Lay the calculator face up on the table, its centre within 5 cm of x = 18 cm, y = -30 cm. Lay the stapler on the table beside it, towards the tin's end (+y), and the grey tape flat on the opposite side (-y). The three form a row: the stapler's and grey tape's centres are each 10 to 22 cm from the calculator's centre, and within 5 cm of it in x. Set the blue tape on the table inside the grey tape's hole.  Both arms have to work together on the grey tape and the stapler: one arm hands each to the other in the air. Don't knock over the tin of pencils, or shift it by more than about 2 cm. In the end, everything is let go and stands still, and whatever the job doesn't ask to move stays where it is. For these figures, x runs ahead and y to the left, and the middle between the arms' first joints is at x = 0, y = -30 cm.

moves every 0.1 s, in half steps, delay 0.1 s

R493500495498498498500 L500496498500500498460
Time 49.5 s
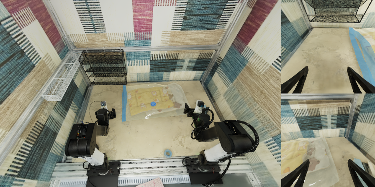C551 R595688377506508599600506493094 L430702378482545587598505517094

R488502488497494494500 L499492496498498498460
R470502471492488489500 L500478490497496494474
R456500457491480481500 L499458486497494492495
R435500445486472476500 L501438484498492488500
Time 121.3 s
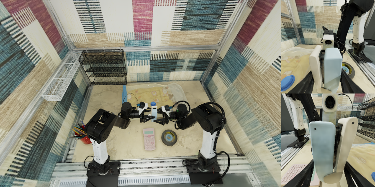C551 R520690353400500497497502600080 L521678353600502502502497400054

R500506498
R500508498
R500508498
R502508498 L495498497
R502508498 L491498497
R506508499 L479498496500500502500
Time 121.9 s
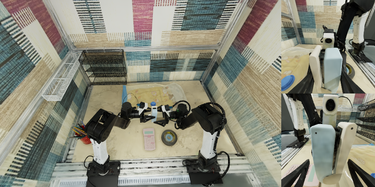C551 R520689354400500497497501600093 L521678353600503502502497400054

R510508498 L467498496498498502500
R516508497 L456502492494492509500
R519510494 L451508489488488514500
R526510495 L454518482482482522500
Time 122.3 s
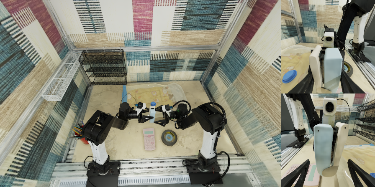C551 R521688354400500497497500600093 L517678352600505505505494400054

R529512493494500499500 L456528482476476527500
R533514492493502497500 L456540484469472532500
R535516490493502497500 L454550484466470535500
R537514491493504495500 L453556486464468537500
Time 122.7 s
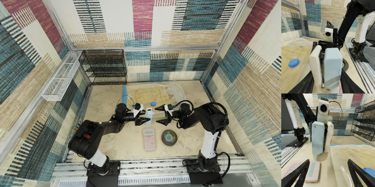C551 R525688355400499499499499600093 L511677348598516514516486402054

R539516493491506496500 L450560483462468539500
R542520494489508494500 L450562481460468540500
R540522497489508494500 L449560477460468540500
R538524497487510494500 L451560474460468540500
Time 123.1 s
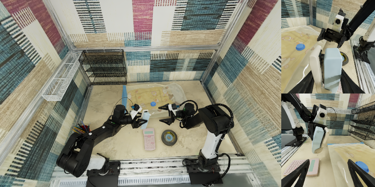C551 R531686356400500504504498600093 L505681347590534526535476410054

R538524499486512492500 L450556472460468538500
R536526499486514492500 L452552472460470538500
R537524501486516492500 L451544474460468536500
R535528504484518493500 L453536476462468535500
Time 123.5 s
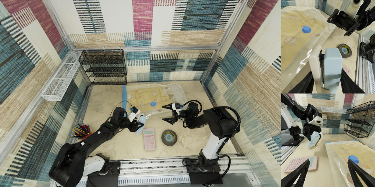C551 R537685358401502511511497599093 L498689343577555531554469421054

R538530505484520493500 L454526480463466533500
R538530509484520493500 L454522480465466533500
R538528509484522493500 L453522478465466533500
R536530510484522493500 L451524476466466535500
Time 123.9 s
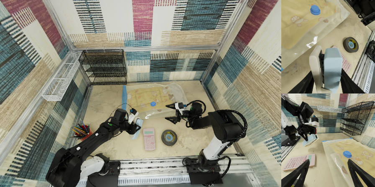C551 R543685360402504519519498598093 L492694339562572531570468436054

R536530508484522493500 L451522476466466535500
R536532510484522493500 L451522476466466535500
R538532509482522493500 L451524476464466535500
R538532509482522493500 L453528476462464535500
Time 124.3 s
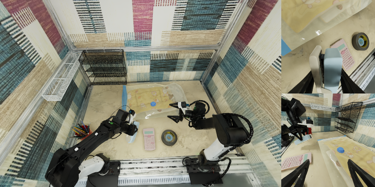C551 R548684362405507529529498596093 L486697336544585528583472452054

R538532509482522493500 L455532474462464535500
R538532507484522493500 L459530475462464535500
R538534507484522493500 L461528477462464535500
R536534506482520493500 L464526480462464537500
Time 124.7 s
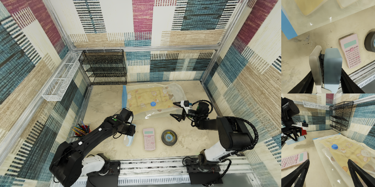C551 R554684365409510539539498592093 L481702334527595518593479470054

R534534506483520495500 L464526480462464537500
R529534505483518495500 L465530478466468535500
R527532503485516495500 L467534477467472532500
R523532502485514497500 L471538477474478527500
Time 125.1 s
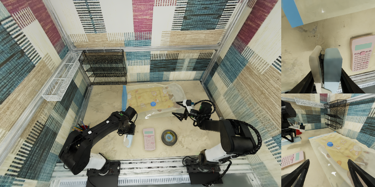C551 R559684367413513547547498588093 L478706333511599507599490488054

R520530498487512496500 L476538482479484520500
R516530499487510498500 L481534483484490515500
R511530496487508498500 L483532485488494512500
R509530496487506498500 L483532485490496512500
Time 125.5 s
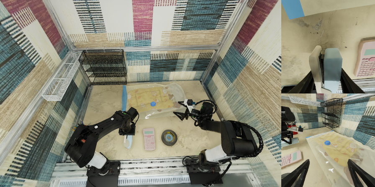C551 R562684368415514551551498586093 L477711333505600502600495495054

R507530495487506498500 L480534481488498512500
R509528494488506500500 L480536479488498512500
R507528495490506500500 L480532479488498510500
R507528495490504500500 L480530479488498510500
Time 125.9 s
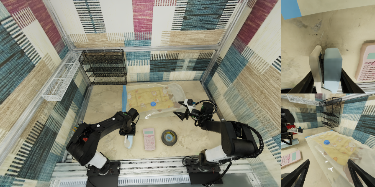C551 R562684368416515552553499585093 L477713333504600503600496496054

R505528495490504500500 L480528479488498510500
R505526495490504500500 L480524479488498510500
R505526493490504500500 L480522477488498510500
R505526493490504500500 L480518477488500510500
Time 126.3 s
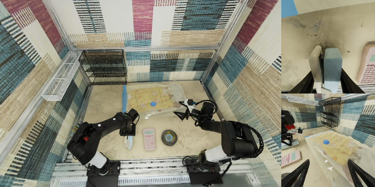C551 R563684368417515553553499585093 L477715333505600503600496496054

R505526493490502500500 L480516477486500511500
R503528493490502500500 L479516475486500513500
R503528493490502500500 L479516475486500513500
R503528491490502500500 L479516475486500511500
R503528491490502500500 L478514478486498511500
R503528493488502500500 L479516475486500511500
R503528491488502500500 L480514477486500511500
R503528491488502500500 L479514475486500511500
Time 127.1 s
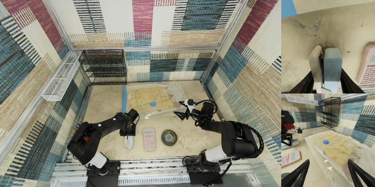C551 R563685369417516553554499584093 L477715333505600503600496496054

R503526493490502500500 L479514475486500511500
R503524493490502500500 L479514475486500511500
R503524493490502500500 L479514475486500511500
R503524493490502500500 L480514477486500511500
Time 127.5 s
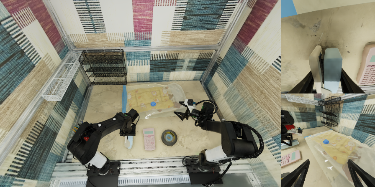C551 R563685368417516553554499584093 L477715333505600503600496496054

R503524493492502499500 L479516475486500511500
R503524493492502501500 L480512477488500510500
R503524493492502501500 L482510481490500510500
R503524493492502501500 L482510481490500510500
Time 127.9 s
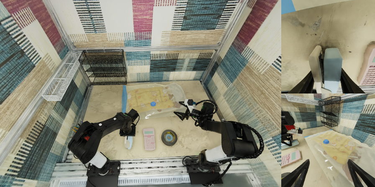C551 R563685368417516553554499584093 L477716333504600502600496496054

R503526493490502500500 L482510481490500510500
R501528494490502500500 L482510481489500508500
R501526494490502500500 L482510481489500508500
R501524494490502502500 L485508482491500508500
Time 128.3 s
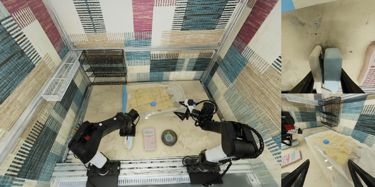C551 R563685368417516553554499584093 L476716333503600501600497496054

R501524494490502502500 L487506484493500507500
R501522496490502500500 L487506486493500507500
R502520498492502499500 L485506486493500505500
R502520498492502499500 L487506486493500505500
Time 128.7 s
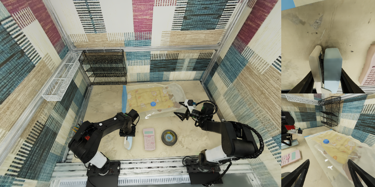C551 R563685368417516553554499584093 L476716332502600501600498496054

R502520498492502501500 L487506486493500505500
R502520498492502501500 L489506486493500505500
R502520498492502501500 L487506486493500505540
R501520496492502501500 L487506486493500505540
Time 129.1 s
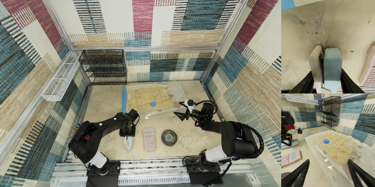C551 R563685368417516554554499584093 L476716332502600500600498496061

R501522496490502500500 L487506486493500505525
R501522496490502500500 L489506486493500505500
R501522496490502500500 L489506486493500505500
R501520496490502502500 L490506488493500505500
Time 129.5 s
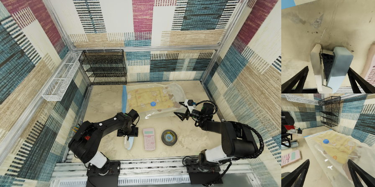C551 R563685368417516554554499584093 L476716332502600500600498496093

R502520498492502501500 L490498490495500505500
R502520498492500501500 L490490490495500505500
R501520496492500501500 L491466494
R501520496492500501500 L493442497
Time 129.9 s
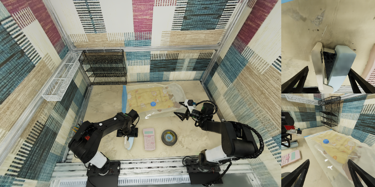C551 R563685368417516554554499584093 L475716331500600498600500496093

R499520496492500501500 L490406510
R499520496492500501500 L484382515
R499520496490500502500 L470380516
R499520496490500502500 L459390511
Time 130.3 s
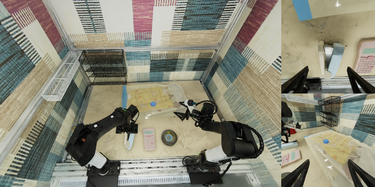C551 R563685368417516554554499584093 L475704334502600500600498497093

R499520496490500502500 L462422501493504505500
R499520496490500502500 L466444494491504506500
R499520496490500502500 L477468488493506505500
R499520496490500502500 L486478490494504503500
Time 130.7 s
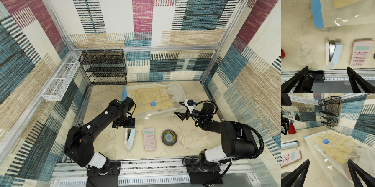C551 R563685368417516554554499584093 L471692337501600499600499498093

R499518496492500501500 L491486494
R499514496494500501500 L493486497
R500508498 L496488501
R500504498 L496488503
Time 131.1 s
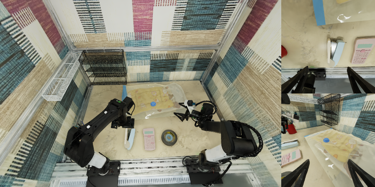C551 R563687368417517553554501584093 L470692335499600496600500498093

L498488502
L498488502
L498488502
L496488503
L496488503
L498488502
L498490502
L498490502
L498490502
L498490502
L498490502
L498492502
